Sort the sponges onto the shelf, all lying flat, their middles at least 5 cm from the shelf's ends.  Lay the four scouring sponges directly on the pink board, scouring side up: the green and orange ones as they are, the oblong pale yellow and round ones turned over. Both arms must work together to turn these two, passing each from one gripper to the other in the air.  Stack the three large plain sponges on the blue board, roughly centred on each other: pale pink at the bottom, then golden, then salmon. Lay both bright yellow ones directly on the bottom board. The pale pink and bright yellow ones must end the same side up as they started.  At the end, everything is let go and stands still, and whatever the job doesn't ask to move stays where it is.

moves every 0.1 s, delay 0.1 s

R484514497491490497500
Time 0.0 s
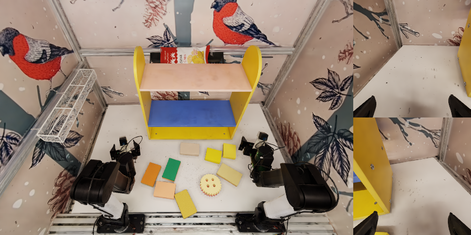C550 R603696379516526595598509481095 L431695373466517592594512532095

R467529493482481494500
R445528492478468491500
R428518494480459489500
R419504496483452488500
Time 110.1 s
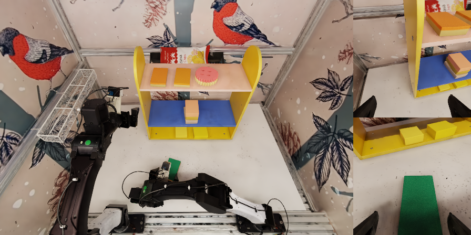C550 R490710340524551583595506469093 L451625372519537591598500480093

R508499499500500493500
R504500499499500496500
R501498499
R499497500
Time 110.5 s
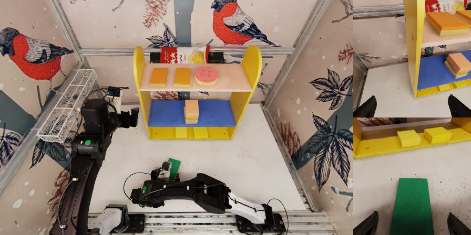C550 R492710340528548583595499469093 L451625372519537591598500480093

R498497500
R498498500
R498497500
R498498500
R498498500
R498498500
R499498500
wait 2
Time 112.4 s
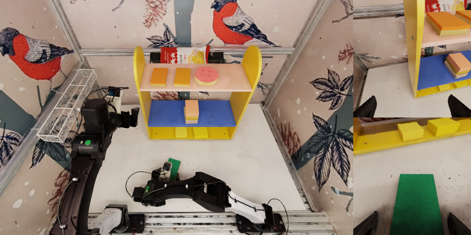C550 R491717343525550583595504470093 L451625372519537591598500480093

R505515500500500496500
R505513499500500496460
R505513499500500496460
R505513499500500496460
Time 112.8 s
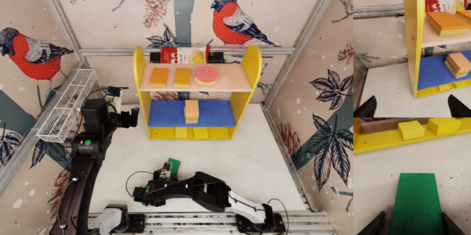C550 R491718343524550583595504470065 L451625372519537591598500480093

R505513499500500496460
R505513499500500496460
R505513499500500496474
R504511499500500496492
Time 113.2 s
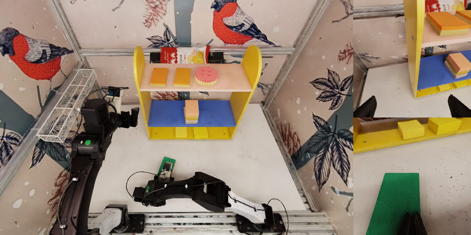C550 R491719343525549583595503470004 L451625372519537591598500480093

R504508499
R503508498
R503508498
R503508497497500499500
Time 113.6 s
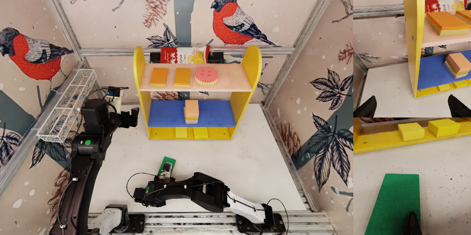C550 R492719343525547585596502470000 L451625372519537591598500480093

R503508497497500499500
R503508497497500499500
R502507497497500500500
R502507497497501500500
R502507498497501500500
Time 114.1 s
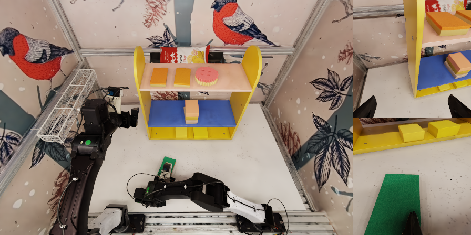C550 R492719343525546585596502471000 L451625372519537591598500480093

R502507498496501500500
R502506498497501500500
R502506498497501500500
R502506498497500500500
R502506498
R502506498497501500500
R502506498497501500500
R502506498496501500500
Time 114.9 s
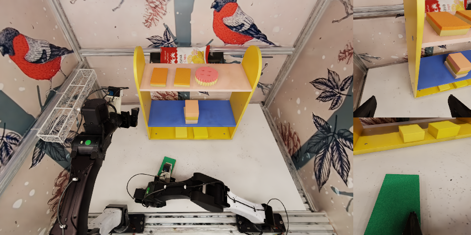C550 R492719343525545586596502471000 L451625372519537591598500480093

R502506498496501500500
R502506498496501500500
R502506498496501500500
R504502497496501498500
R506498497496501496500
R506488497496501496540
R505477497496501497540
R497474498497500500540
R484472500499500505540
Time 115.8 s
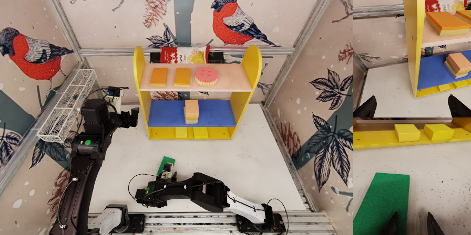C550 R496718342530546584595492470043 L451625372519537591598500480093

R475470500500499508540
R468469502503498509529
R473470504506497507513
R478469504508497505505
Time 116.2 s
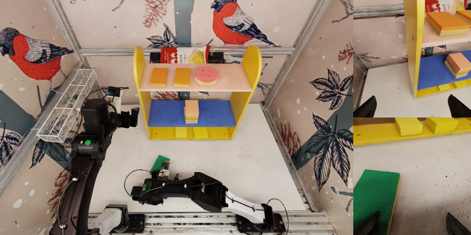C550 R491718342529554579595495468091 L451625372519537591598500480093

R485469504508497503500
R487468504509496503500
R489467505509496503500
R489467505509496503500
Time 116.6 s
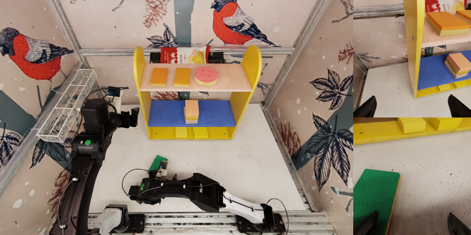C550 R489718342529555578595495468094 L451625372519537591598500480093

R489468505509496503500
R489468504509497504500
R489468505509497504500
R491470506509497504500
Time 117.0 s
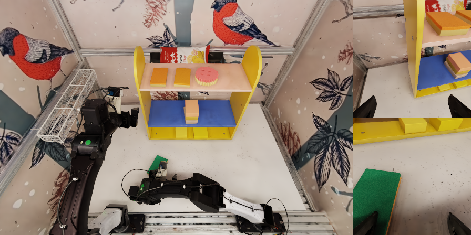C550 R488717341528555579595495469094 L451625372519537591598500480093

R495473507509498503500
R497477507508499502500
R498482506506500502500
R499489504504500501500
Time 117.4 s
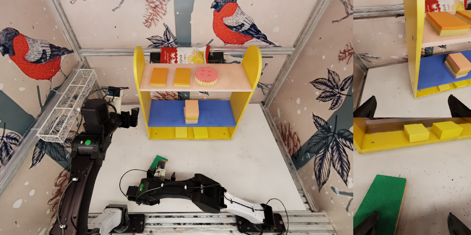C550 R487712342526551582596499471094 L451625372519537591598500480093

R500495502
hold
hold
hold
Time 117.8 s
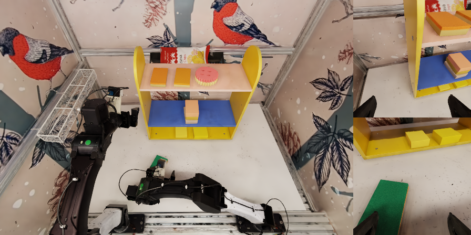C550 R486710343525549584596500471094 L451625372519537591598500480093

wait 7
R490499502499497501500
R480497504499493503500
R470492506500490504500
R464488507500487505500
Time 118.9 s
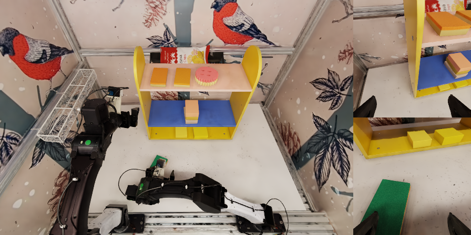C550 R484710343523549584596500474094 L451625372519537591598500480093

R466493506500488502500
R469499506501488501500
R476505504501491499500
R481508502501493499500
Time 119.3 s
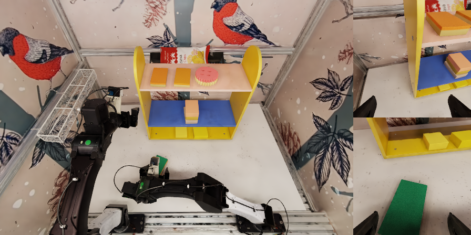C550 R476707344513550586599502484094 L451625372519537591598500480093

R488509501501496498500
R491509501501497499500
R493509501
R493509501
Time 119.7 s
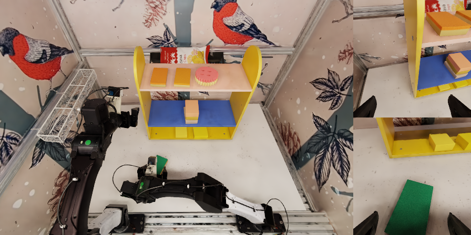C550 R474707345510550586599502487094 L451625372519537591598500480093

R494510501
R495510500
R496510500
R498510500
